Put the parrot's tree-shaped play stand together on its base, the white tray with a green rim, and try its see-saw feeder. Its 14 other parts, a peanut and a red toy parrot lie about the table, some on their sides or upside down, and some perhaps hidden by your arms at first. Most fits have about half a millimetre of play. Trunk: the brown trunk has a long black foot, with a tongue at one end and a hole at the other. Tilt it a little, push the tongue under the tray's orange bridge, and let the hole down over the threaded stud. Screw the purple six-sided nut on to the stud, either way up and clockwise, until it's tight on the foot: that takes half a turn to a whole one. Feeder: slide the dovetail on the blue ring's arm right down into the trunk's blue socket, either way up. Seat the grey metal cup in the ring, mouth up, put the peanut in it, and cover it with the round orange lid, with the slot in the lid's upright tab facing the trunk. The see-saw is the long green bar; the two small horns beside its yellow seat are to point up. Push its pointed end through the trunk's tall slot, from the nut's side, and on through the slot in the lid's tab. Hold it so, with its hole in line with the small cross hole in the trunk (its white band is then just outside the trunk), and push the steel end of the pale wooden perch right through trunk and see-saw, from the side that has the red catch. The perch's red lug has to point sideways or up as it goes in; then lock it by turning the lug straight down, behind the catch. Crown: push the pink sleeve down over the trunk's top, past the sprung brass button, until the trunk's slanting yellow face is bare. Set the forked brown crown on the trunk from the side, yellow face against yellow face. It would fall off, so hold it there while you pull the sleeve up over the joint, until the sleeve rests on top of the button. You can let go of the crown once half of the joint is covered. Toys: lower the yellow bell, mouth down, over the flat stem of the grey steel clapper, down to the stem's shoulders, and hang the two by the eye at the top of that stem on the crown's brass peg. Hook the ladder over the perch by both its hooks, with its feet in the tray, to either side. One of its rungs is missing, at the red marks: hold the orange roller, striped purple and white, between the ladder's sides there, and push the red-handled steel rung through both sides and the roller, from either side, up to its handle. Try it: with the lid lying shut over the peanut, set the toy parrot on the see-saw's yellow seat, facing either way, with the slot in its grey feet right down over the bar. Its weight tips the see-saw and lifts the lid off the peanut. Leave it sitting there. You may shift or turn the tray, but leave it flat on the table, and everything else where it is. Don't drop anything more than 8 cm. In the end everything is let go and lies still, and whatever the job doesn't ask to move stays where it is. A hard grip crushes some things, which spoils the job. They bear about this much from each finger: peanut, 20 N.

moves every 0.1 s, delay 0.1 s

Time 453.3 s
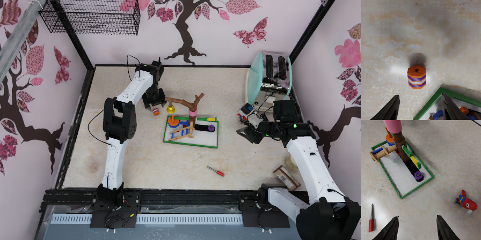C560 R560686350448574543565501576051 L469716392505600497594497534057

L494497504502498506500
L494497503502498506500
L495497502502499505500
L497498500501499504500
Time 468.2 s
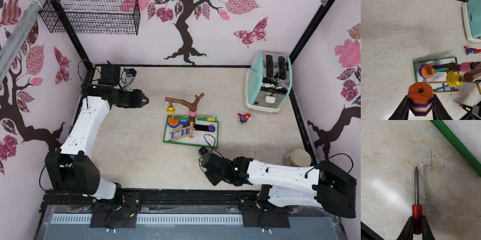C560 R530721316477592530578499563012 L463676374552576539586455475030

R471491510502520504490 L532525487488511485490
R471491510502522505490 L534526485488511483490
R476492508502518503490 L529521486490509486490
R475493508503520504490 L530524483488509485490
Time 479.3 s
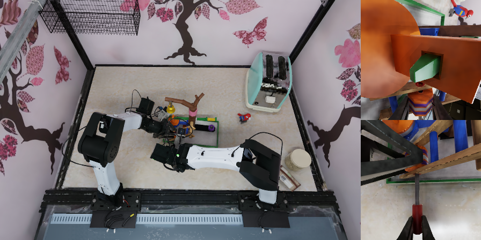C560 R493718337492584553598518488012 L495717356586551491550414493030

hold
hold
hold
hold
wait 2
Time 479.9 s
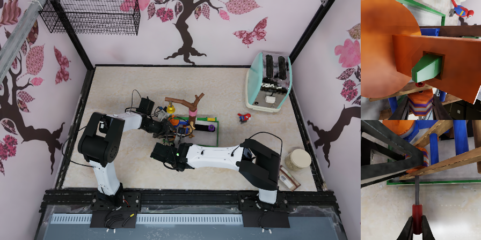C560 R493718337492584553598518487012 L495717356585551491551414493030

R499500498
R498500498
R499500501
R500500504
R501500506
R502500508
R502500509
R502500508
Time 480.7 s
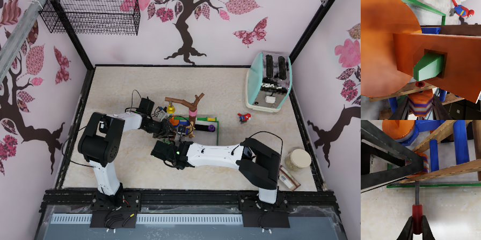C560 R493717339491584553598518487012 L495717356585551490551414493030

R502500508
R502501508
R502500511502500499490
R503498514503501500490
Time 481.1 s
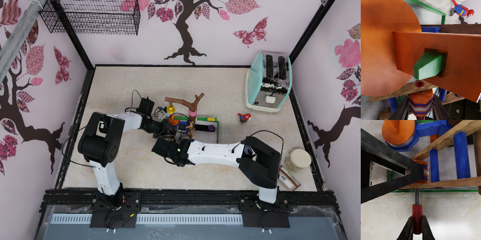C560 R494717341491585553598518487012 L495717355585551490551414494030

R503498513
R503498512
R502499511
R502499510
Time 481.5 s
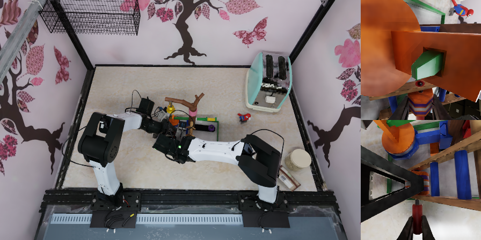C560 R494717344491584553597519487012 L495717355586551490550414494030

R502499511
R502498511
R501500506501499499490
R501501501500499499490
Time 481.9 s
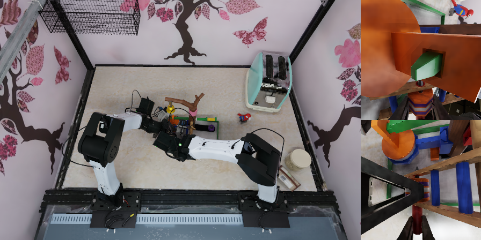C560 R494717346491584553597518487012 L495717356586551490550414493030

hold
hold
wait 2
R501501501500500500526
R501501501500500500526
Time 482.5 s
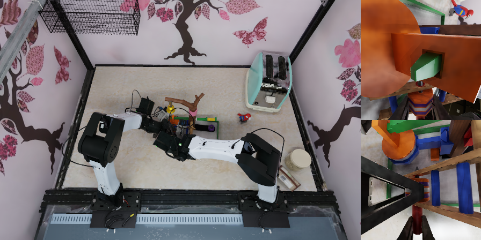C560 R494717346491584553598518488014 L495717356586551490550414493030

R501500501500500500521
hold
R498498499
R498498499
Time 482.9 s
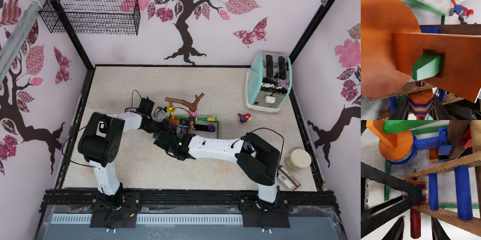C560 R495718347492584553598517487036 L495717355586551490550414493030

R499498499
R499493495
R499488491
R501483490
R501478488
R500472488502501503500
R499468489502501504500
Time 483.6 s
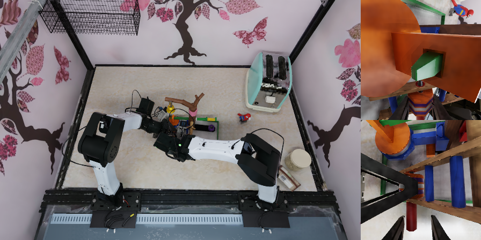C560 R496718344494585552598514489036 L495717355586551490550414493030

R498472493502502504500
R498478497502502503500
R499484499502502503500
R499486500502502503500
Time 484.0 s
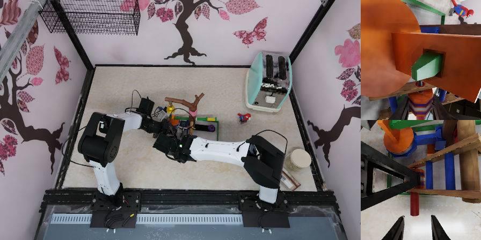C560 R496714342493585551598515489036 L495717355586551490550414493030

R498486500503502503500
R498486500503502503500
R498487500503502503500
R498489501502501503500
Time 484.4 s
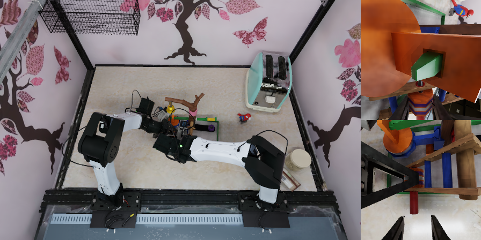C560 R496712342493585552598516488036 L495717355586551490550414493030

R499493502
R500498501
hold
hold
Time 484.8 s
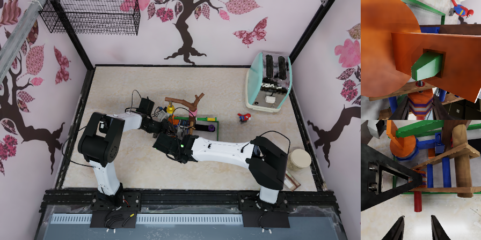C560 R495710342491584553598518488036 L495717355586551490550414493030

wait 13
R508496503499499499521 L500500500501500500514
R515491507498498499521 L500500500501500500513
R523485509497497498513 L497496500500500500512
R530481510496496498500 L495492500
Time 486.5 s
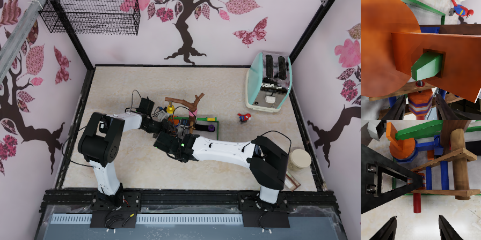C560 R497708343491584553598518488057 L495717355586551490550414493041

R535482508495494498500 L491488500
R537485506493492497500 L488483502502501499500
R539487505492489498500 L485479504505501499500
R539488506492488499500 L483477502507502500500
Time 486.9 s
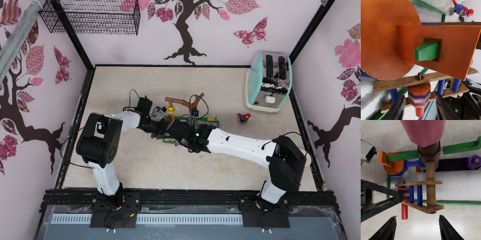C560 R507700348490585551598518489057 L493715355585551490551414495042

R540489505492486500500 L482476499510503502500
R538490505493484501500 L482477498512503503500
R527495501494486501500 L485483498511503503500
R525496503497485502500 L484488499512503505500
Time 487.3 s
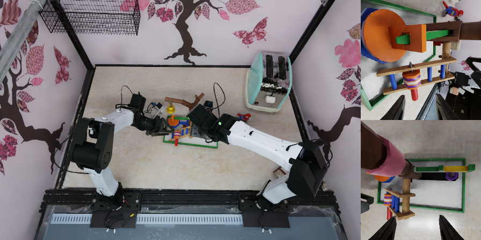C560 R521695353485587546598520494057 L488708355585552493551415487042

R525497507499484504500 L483491498514503507500
R524496509500485505500 L483492499515503508500
R523492517505486506500 L483492498516503509500
R519490521510484507500 L483495496515503510500
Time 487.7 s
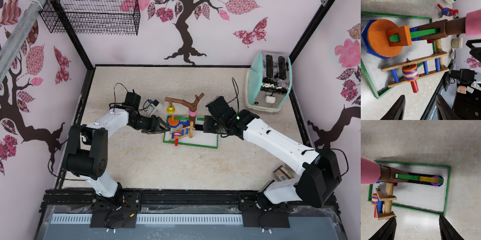C560 R532693356480588544598521502057 L484703355583555498553419474042

R520491524513484507500 L482498495515503510500
R512493519511487506500 L485501496511502508500
R512494519512487504500 L485501496511502509500
R516497519513486503500 L484501497511503509500
